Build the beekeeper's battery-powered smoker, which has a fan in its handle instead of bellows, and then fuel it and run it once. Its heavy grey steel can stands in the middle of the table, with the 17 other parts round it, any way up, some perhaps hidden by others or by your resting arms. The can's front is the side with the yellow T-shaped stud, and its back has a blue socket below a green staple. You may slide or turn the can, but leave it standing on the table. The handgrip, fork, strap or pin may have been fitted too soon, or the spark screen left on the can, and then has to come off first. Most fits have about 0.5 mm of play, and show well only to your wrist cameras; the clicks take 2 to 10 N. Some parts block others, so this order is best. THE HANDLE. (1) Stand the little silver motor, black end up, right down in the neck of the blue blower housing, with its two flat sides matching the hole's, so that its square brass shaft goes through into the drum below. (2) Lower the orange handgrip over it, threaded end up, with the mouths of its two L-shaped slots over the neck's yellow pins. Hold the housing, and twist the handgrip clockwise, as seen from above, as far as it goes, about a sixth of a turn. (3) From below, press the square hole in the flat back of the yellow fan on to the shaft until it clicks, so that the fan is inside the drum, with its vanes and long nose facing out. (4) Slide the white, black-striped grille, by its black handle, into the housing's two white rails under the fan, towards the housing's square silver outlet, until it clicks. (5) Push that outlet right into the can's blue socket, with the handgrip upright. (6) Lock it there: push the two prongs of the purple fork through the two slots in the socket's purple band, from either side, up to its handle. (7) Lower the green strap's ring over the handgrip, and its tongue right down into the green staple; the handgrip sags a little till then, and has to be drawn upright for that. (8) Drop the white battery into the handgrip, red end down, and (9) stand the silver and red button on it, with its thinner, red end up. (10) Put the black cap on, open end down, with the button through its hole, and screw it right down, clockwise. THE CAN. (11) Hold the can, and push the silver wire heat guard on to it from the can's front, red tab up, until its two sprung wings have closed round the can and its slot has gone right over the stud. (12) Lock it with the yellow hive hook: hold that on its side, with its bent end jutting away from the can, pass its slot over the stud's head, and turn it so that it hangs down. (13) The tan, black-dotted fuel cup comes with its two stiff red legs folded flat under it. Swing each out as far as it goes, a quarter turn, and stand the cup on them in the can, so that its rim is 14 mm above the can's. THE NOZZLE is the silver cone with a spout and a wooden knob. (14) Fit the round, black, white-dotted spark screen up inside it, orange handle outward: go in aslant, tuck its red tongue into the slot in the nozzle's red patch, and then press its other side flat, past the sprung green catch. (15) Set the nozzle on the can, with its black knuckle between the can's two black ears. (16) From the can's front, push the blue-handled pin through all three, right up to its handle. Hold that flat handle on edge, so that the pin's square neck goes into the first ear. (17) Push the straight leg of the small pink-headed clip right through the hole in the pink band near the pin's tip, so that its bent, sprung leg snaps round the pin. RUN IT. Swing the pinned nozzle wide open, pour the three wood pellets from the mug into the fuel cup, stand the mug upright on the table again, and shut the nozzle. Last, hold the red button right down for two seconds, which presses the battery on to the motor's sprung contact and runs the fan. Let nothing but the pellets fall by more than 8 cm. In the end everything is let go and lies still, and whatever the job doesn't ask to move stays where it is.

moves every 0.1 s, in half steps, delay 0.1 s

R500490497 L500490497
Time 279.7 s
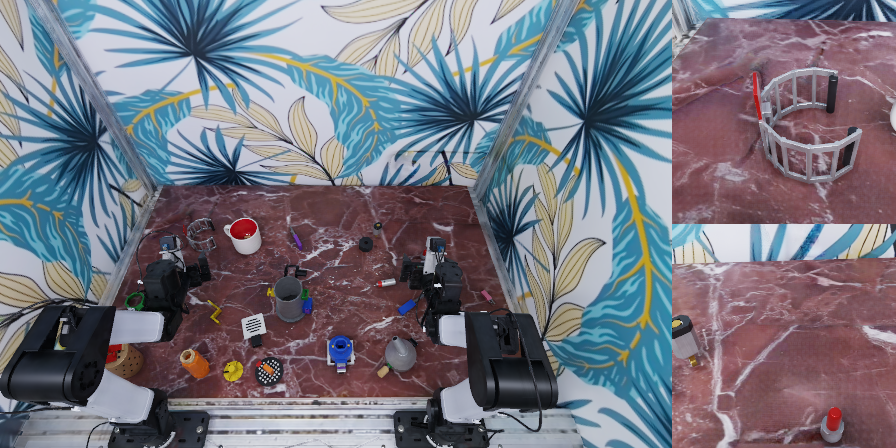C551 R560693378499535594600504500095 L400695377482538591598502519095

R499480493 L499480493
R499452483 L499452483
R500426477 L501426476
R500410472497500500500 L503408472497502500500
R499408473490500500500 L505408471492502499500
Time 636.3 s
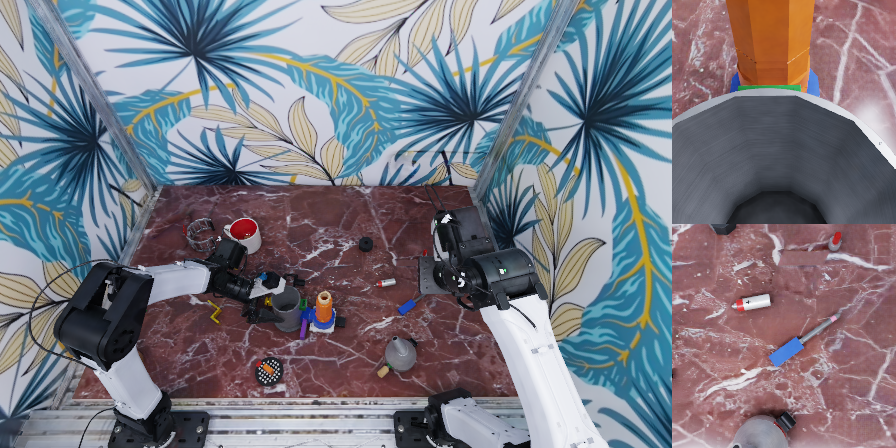C551 R551650338501587549600500499000 L471704344583554487488495401075

L497490505510502497500
L497488505512502496500
L499484508511502494500
L500480513514504491500
L503478516515504490500
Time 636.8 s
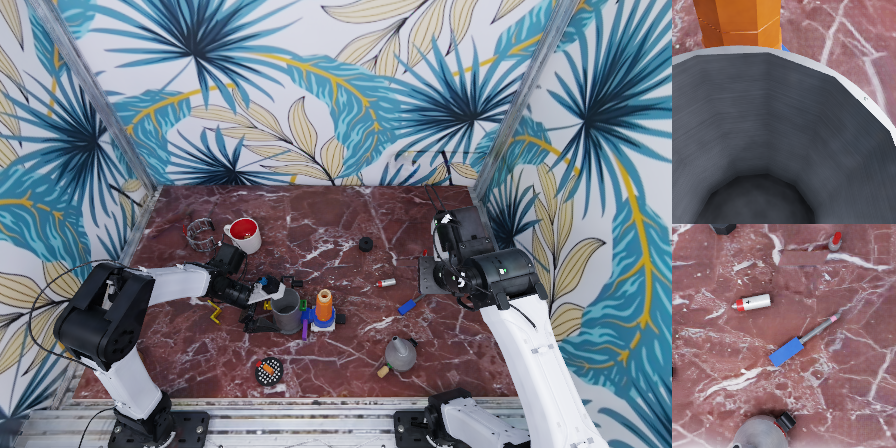C551 R551650338501587549600500499000 L469707340581556485489489401090

L504476517515504490500
L504476517515504490500
L504476517515504490500
L504476517515504490500
L504476517517504489500
L504476517515504490500
L504476517515504490500
L504476517515502490500
L505476519515502490500
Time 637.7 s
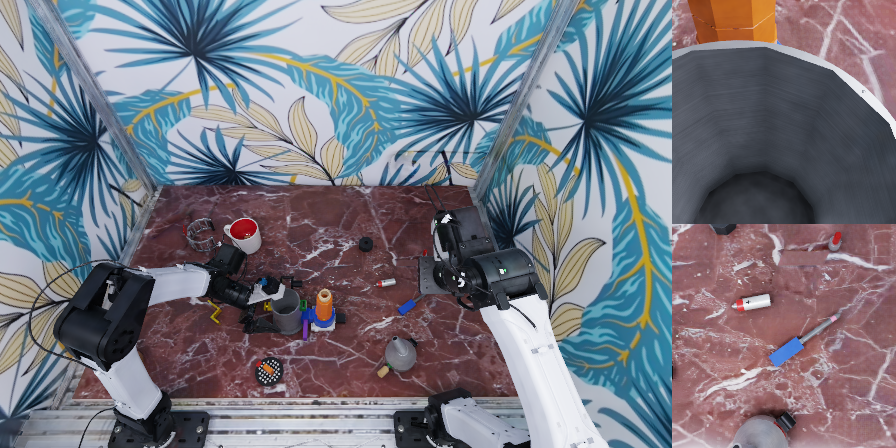C551 R551650338501587549600500499000 L469707340581557484489488401090

L505476519515502490500
L501478517514502491500
L498478517512502493500
L488478517506502495500
L480478516503500497500
L465470521503500497500
L455462526506500498500
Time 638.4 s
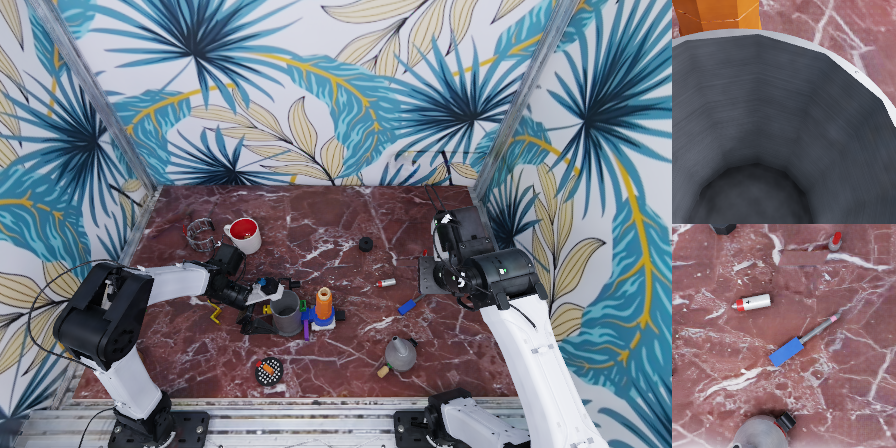C551 R551650338501587549600500499000 L468707339580557482489485402090

L444450535510498497500
L440440546518498493500
L433442554520488499500
L429446555519478505500
L423458554515460516500
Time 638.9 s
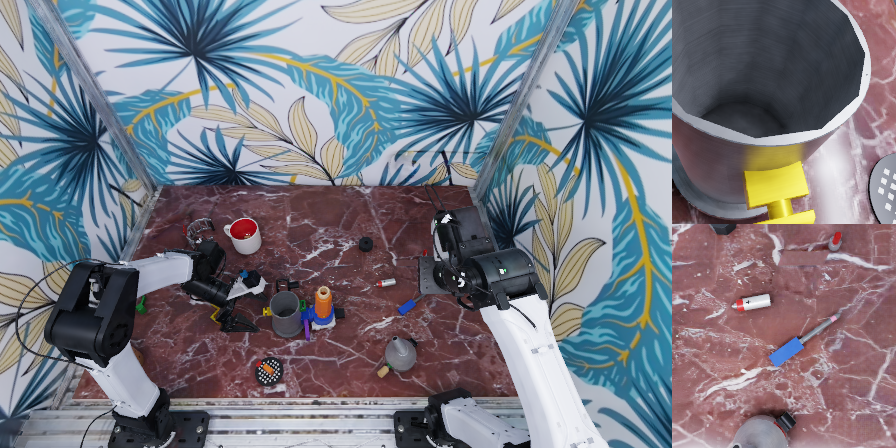C551 R551650338501587549600500499000 L455703338578559479496471404090

L418468558512446524500
L411482559505434532500
L408492564501428536500
L403496571499424540500
L400496573500422541500
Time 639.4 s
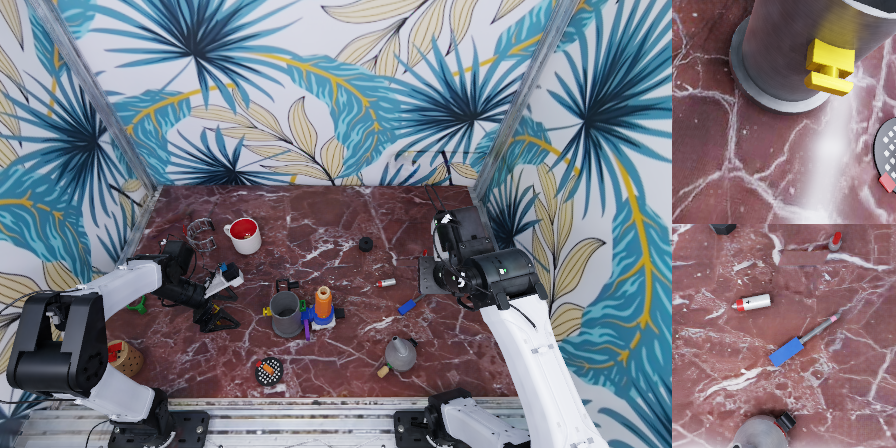C551 R551650338501587549600500499000 L439701339568573496534464413090

L395494574500420544500
L393492574501420546500
L390490571504418543500
L388488568507416541500
L385484562516412536500
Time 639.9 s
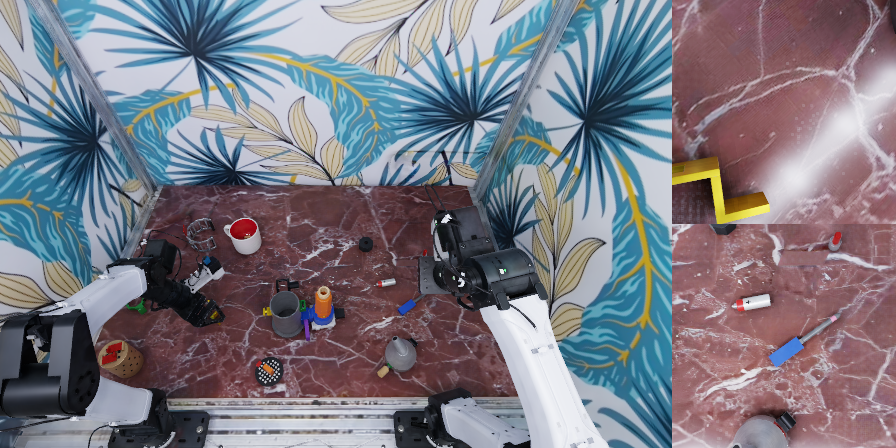C551 R551650338501587549600500499000 L425704341545589507574467442090

L386484556522410534500
L385480552531408532500
L383476559538406531500
L381472560542406530500
L380468561545406530500
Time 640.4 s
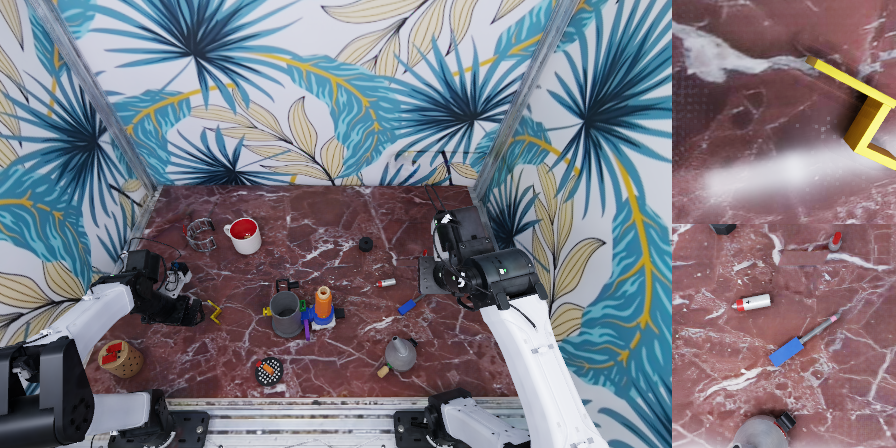C551 R551650338501587549600500499000 L406708337515597518599485497090

L380466561545408530500
L381462560545410530500
L384460560545418530500
L390458558545422530500
L399458559544432529500
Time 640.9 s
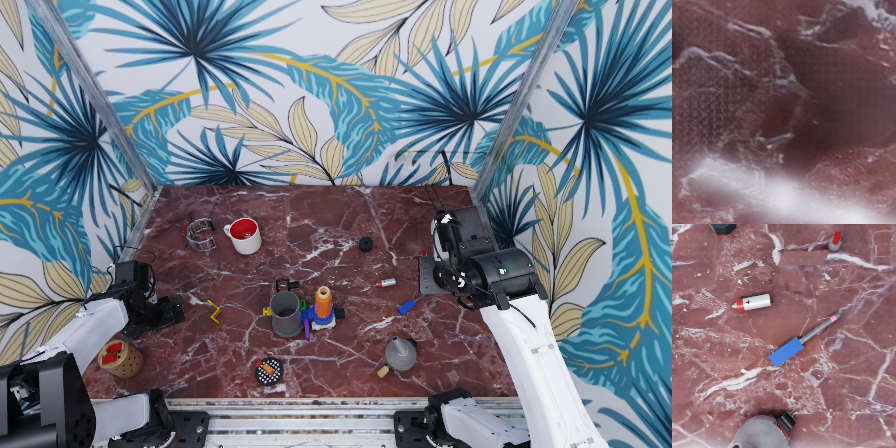C551 R551650338501587549600500499000 L391711336489597523589499546090

L406458558541440529500
L417464557537454524500
L426472555533464522500
L437476556531476519500
L444478558529484517500
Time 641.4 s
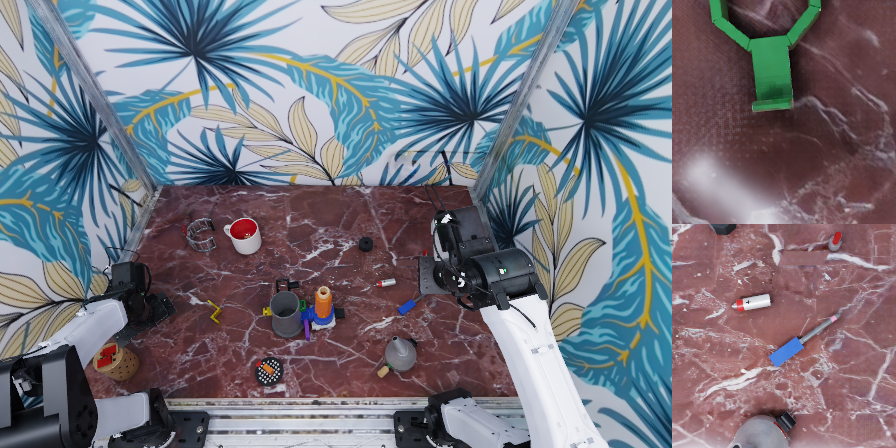C551 R551650338501587549600500499000 L382711336473593523572503570090

L450474559528490516500
L453470559528494516500
L457466558528496516500
L458464557528496516500
L462462554527496514500
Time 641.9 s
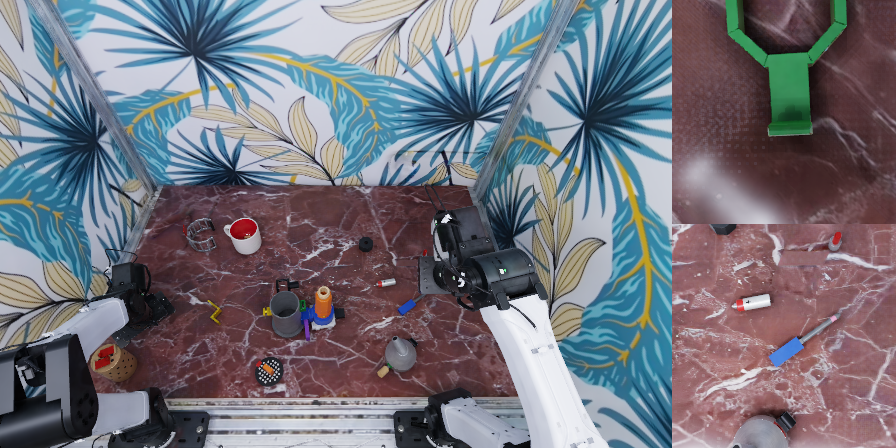C551 R551650338501587549600500499000 L380713337471593523569503572090

L462462554527496514500
L460462553527496514500
L462462551527496514500
L462462551527496514500
L463462553527496514500
L463462553527496514500
L463462553527496514500
L462462551527496514500
L463462553527496514500
L466464550524498514500
L469466548523498512500
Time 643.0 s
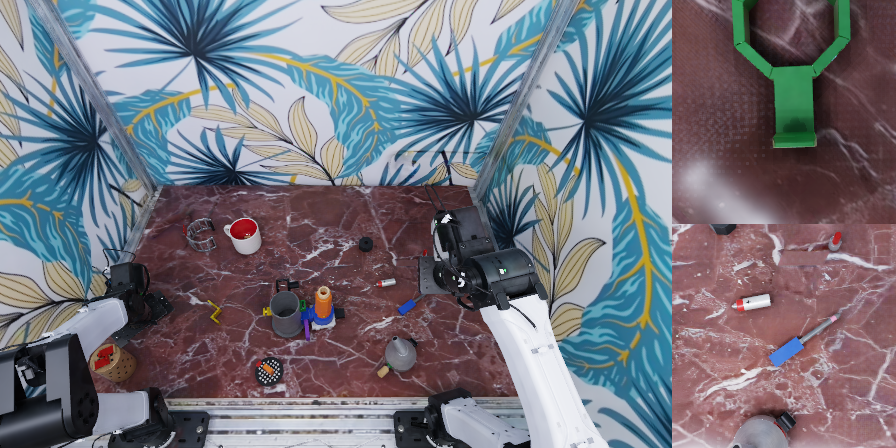C551 R551650338501587549600500499000 L379713338470592524568503573090

L469466548523500512500
L469466548523500512500
L469466548523498512500
L471466550523498512500
L472466548523500512500
L472466548523500512500
L472466548523500512500
L472466548523500512500
L472466548523500512500
L500500500500500500500
L500500500
hold
L499496508
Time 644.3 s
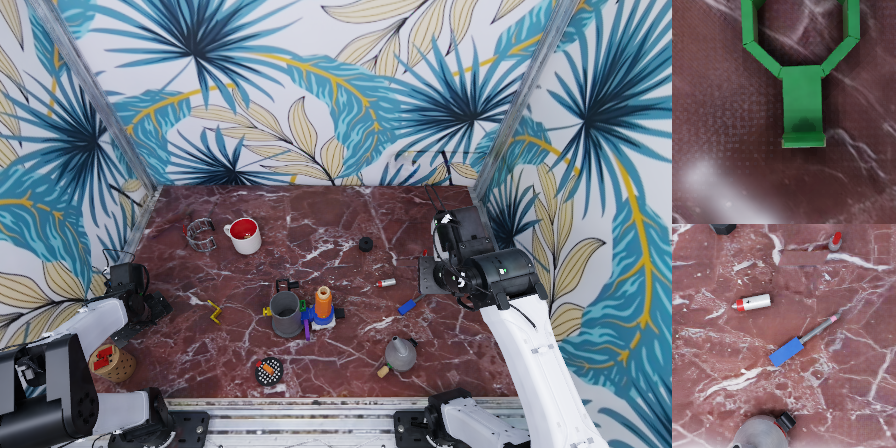C551 R551650338501587549600500499000 L379713337470593523567504574090

L497494515507500502500
L495494517507500502500
L497494518510500502500
L497494518510500502500
L497494518508500501500
